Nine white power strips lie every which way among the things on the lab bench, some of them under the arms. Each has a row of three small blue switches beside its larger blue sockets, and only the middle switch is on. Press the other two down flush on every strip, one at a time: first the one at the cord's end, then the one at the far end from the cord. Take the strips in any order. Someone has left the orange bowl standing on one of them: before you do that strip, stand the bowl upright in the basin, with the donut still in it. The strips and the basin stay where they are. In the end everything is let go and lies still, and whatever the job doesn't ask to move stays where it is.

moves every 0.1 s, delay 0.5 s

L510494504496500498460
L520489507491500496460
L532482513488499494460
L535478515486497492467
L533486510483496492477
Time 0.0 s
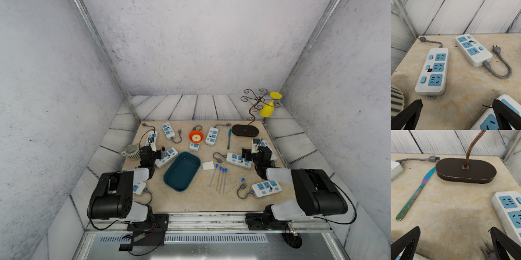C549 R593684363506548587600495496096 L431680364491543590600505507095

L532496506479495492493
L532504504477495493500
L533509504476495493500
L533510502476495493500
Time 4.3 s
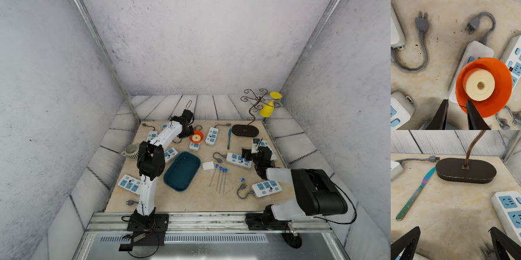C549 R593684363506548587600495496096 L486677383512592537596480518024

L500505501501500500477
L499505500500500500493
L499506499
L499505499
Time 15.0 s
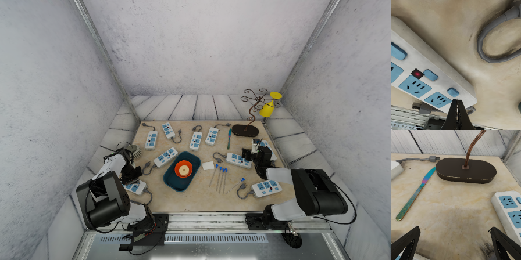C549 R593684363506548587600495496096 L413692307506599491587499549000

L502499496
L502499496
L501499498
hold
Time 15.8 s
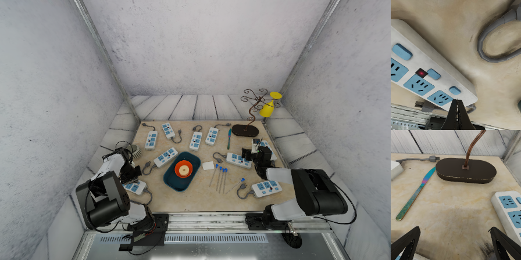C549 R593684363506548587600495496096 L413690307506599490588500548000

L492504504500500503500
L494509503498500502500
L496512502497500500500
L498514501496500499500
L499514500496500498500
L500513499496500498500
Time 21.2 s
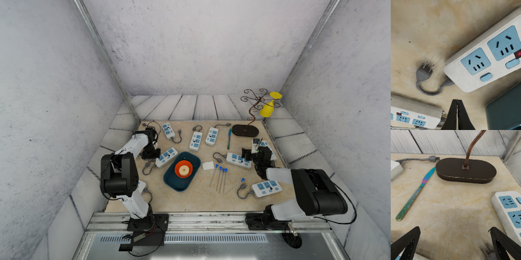C549 R593684363506548587600495496096 L433686338498600494600503508000

L514504501498504498500
L514505501498504498500
L515506502498505498500
L514506503498505497500
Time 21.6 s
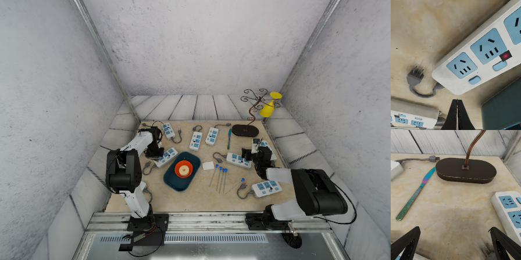C549 R593684363506548587600495496096 L437687341498600491600503502000

L513505503498504497500
L511504502498503498500
L510503500499502498500
L508502498
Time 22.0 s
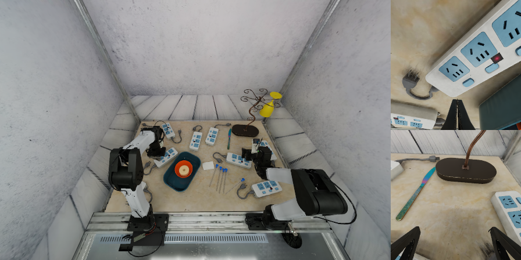C549 R593684363506548587600495496096 L440688342498599489600502499000

L507502498
L507502498
L507502498
L506502498
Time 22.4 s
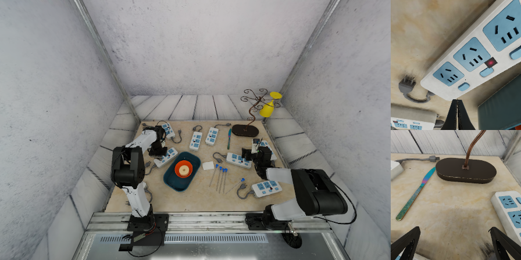C549 R593684363506548587600495496096 L441689343498599488600502496000

L505502498
L502502498
L501502499
L500502499
hold
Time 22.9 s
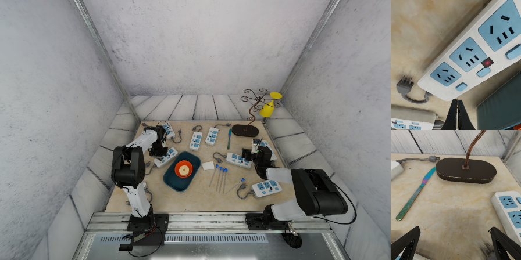C549 R593684363506548587600495496096 L442689343499599488600501495000

hold
hold
hold
hold
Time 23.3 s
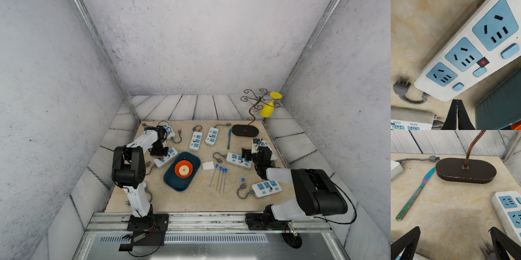C549 R593684363506548587600495496096 L443689343500599488600500495000

L501504504
L502508509502500499500
L502511508501500499500
L502511506500500499500
L501511503498500499500
L500512500497500500500
L500512500497500500500
L500510500497500500500
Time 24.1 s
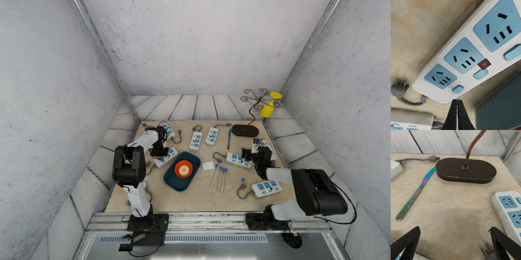C549 R593684363506548587600495496096 L443691343500599487600500495000

L499512499497500500500
L499515498496500501500
L499518498495500501500
L499520497495500501500
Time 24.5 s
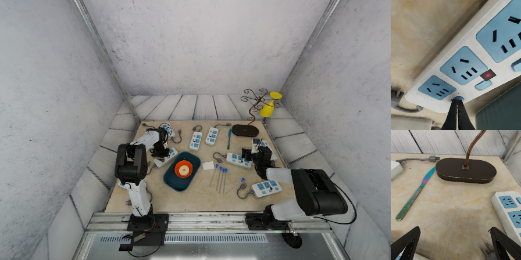C549 R593684363506548587600495496096 L444695343500599485600499495000

L499509499498500501500
L498498501503500501500
L503487510509501500500
L507476520516502500500
L516473531521505499500
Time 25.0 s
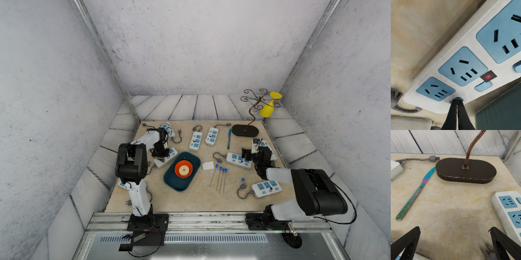C549 R593684363506548587600495496096 L444695343500599483600499495000

L522471540526506498500
L519476536522505499500
L522482536521505498500
L525486537520506498500
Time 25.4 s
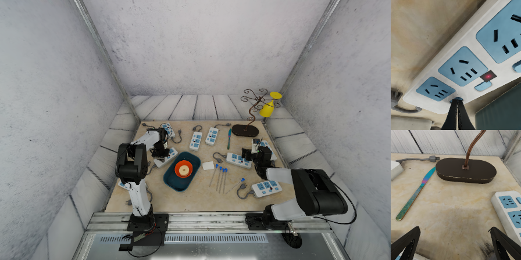C549 R593684363506548587600495496096 L444695343500599485600499494000

L519487531517504499500
L516490524513504499500
L513494520510503499500
L508500513506502500500
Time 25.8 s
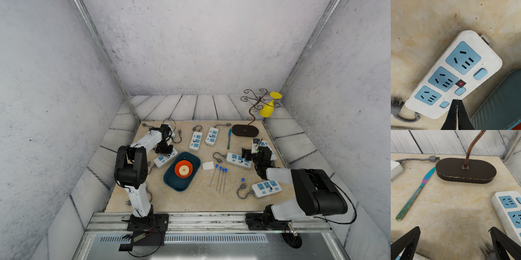C549 R593684363506548587600495496096 L451690351502600502599498488000

L504506507502501501500
L501512502499500502500
L499516500497500502500
L498516500497500502500
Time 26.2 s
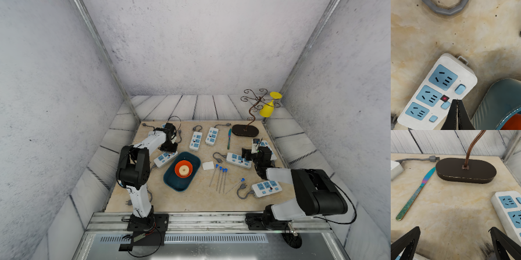C549 R593684363506548587600495496096 L458690357504599513598498481000

L498514501497500502500
L497512501498500502500
L497513500497500502500
L497517499496500502500
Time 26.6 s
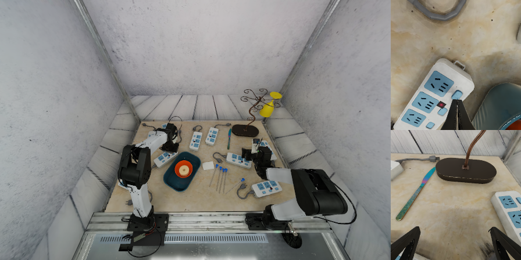C549 R593684363506548587600495496096 L459692358504599512598498480000

L497521497495500502500
L496522495494500503500
L496523494494500503500
L497500501501500501500
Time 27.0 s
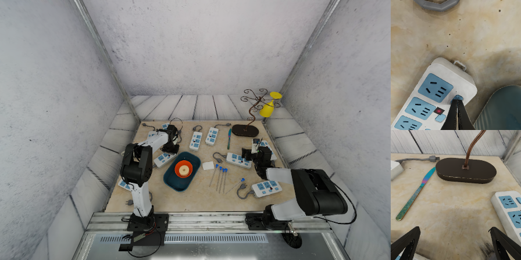C549 R593684363506548587600495496096 L459695357504599509598498480000

L499478508509500499500
L505471514510501499500
L511466520512502499500
L520462530513503498500
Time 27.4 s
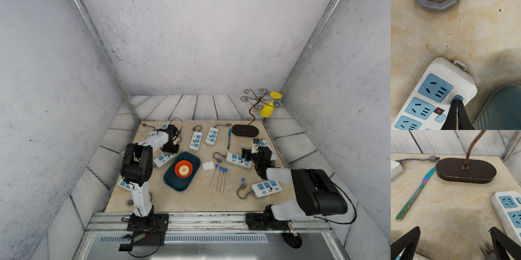C549 R593684363506548587600495496096 L459695357503600509598498480000

L526460537515503497500
L525465535513503497500
L525476533510503498500
L526484533508502498500
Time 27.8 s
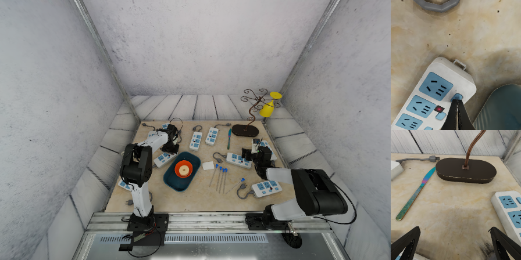C549 R593684363506548587600495496096 L460694357504599510598498479000

L527487533508502498500
L529486535509502498500
L530486536510502497500
L529486537511502497500
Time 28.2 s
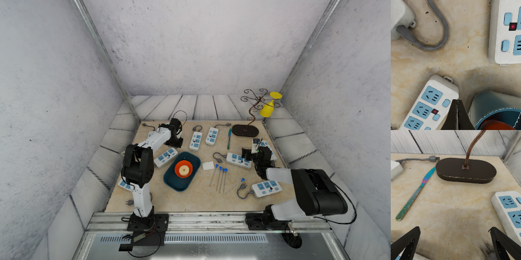C549 R593684363506548587600495496096 L468684367508597522597498474000

L529491537511502497500
L529494539511502497500
L528494539512501497500
L521493532510501497500
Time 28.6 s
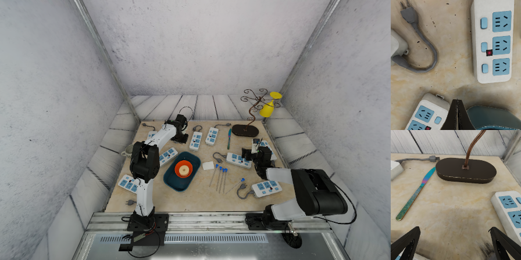C549 R593684363506548587600495496096 L477682376511596528595498469000

L517495527510500497500
L514495526510500497500
L513496525510500497500
L513496524510500497500
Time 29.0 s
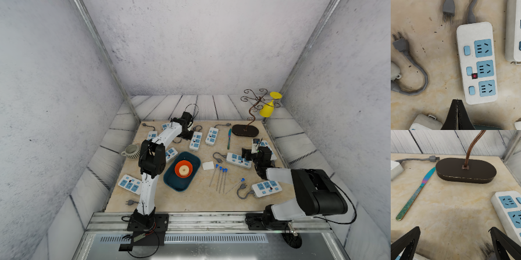C549 R593684363506548587600495496096 L486682384514593533594498465000

L512494523509500497500
L510491521509500498500
L508491520509500498500
L507493518508500498500
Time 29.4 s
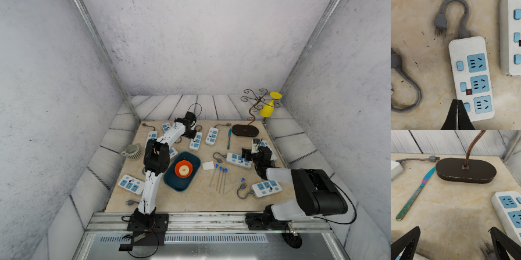C549 R593684363506548587600495496096 L491685389516592536593498463000

L507495517508500498500
L507499517508500498500
L506498515507500498500
L505497513506500498500
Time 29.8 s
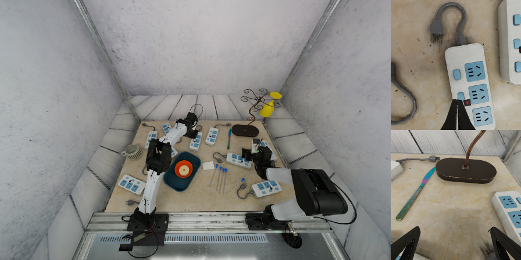C549 R593684363506548587600495496096 L493687391517591538592498462000

L503497511505500499500
L502498510505500499500
L502498509505499500500
L502498509504500500500
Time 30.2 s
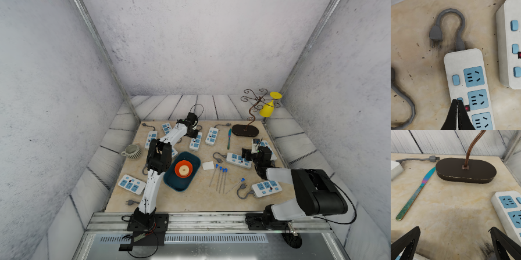C549 R593684363506548587600495496096 L495687393518590540592498461000

L502496508504500500500
L501496506503500500500
L501495505
L500495504
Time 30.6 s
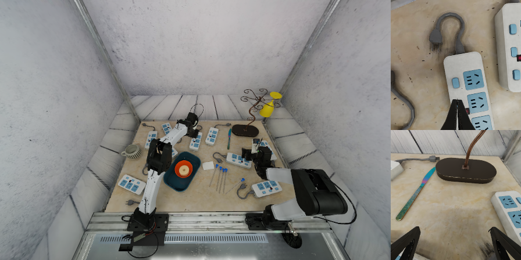C549 R593684363506548587600495496096 L495688394519589541592498461000

L500496503
L500496502
L500497501
hold
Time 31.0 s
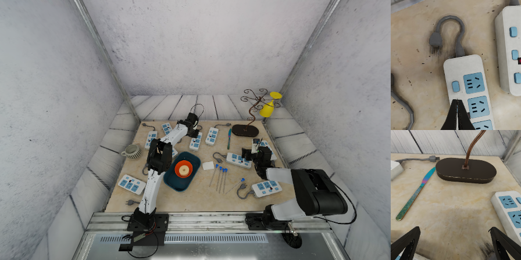C549 R593684363506548587600495496096 L496688396519588543592499461000

hold
hold
L502503507502499499500
L504506514505498498500
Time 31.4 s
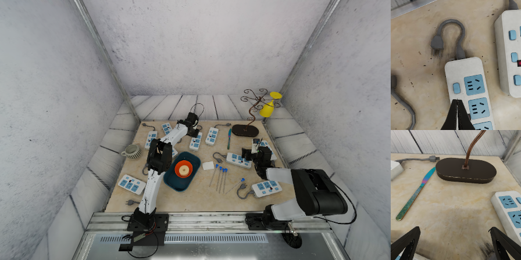C549 R593684363506548587600495496096 L496687396519587544592500461000

L504512513504498498500
L503518509501498499500
L501521503498498500500
L499523500497498500500
L499523499496498500500
L499523498496498501500
L497529493494498502500
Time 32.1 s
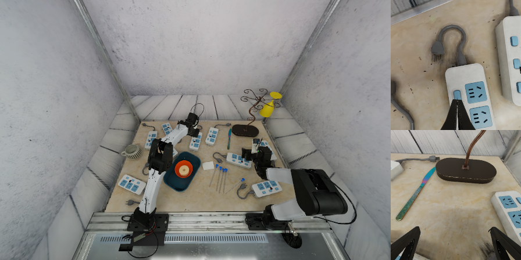C549 R593684363506548587600495496096 L497689399520586547592500461000

L494537486490498503500
L492540482488498504500
L490542479487498504500
L494521487492499502500
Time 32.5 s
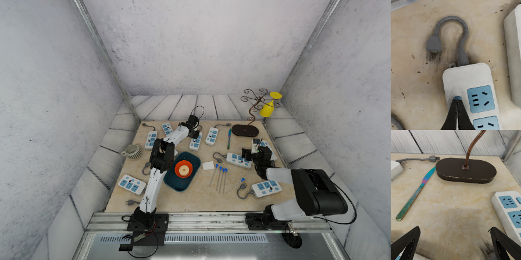C549 R593684363506548587600495496096 L497695400519587546592500462000

L497500494498499500500
L498481496501499498500
L499461497504499497500
L498454491506500496500
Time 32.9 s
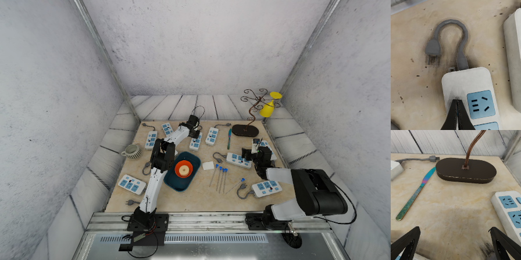C549 R593684363506548587600495496096 L497695401519586547592500461000

L497448484507500496500
L494454472506501496500
L495465468506501496500
L495477467505502497500
L499483480504501497500
L499486486504501497500
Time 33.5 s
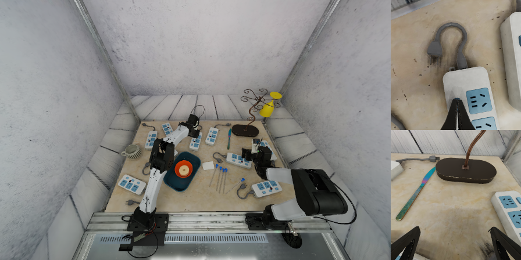C549 R593684363506548587600495496096 L497691399520586548592500461000

L499488488504501497500
L496490483503501498500
L497487485503501498500
L499484488504501497500
